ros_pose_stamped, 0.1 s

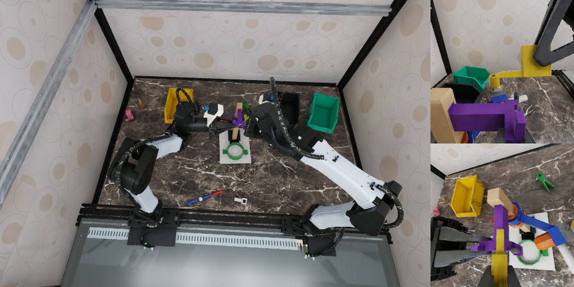R 287 -44 299, 68 35 -65, 8 -91 -40, 12. L 315 12 244, 7 -100 -2, -100 -7 0, 14. Camera -156 48 978, 46 3 -89, 5 -100 0
right_pose: {position: {x: 0.2870, y: -0.0441, z: 0.2989}, orientation: {x: -0.906, y: 0.041, z: -0.367, w: 0.207}}
right_gripper: {position: 0.0116}
left_pose: {position: {x: 0.3146, y: 0.0119, z: 0.2438}, orientation: {x: 0.522, y: -0.487, z: 0.514, w: 0.475}}
left_gripper: {position: 0.0136}

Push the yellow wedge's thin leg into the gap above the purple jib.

right_pose: {position: {x: 0.2962, y: -0.0399, z: 0.2968}, orientation: {x: -0.921, y: -0.033, z: -0.371, w: 0.112}}
right_gripper: {position: 0.0000}
left_pose: {position: {x: 0.3145, y: 0.0120, z: 0.2395}, orientation: {x: 0.525, y: -0.485, z: 0.511, w: 0.477}}
left_gripper: {position: 0.0000}
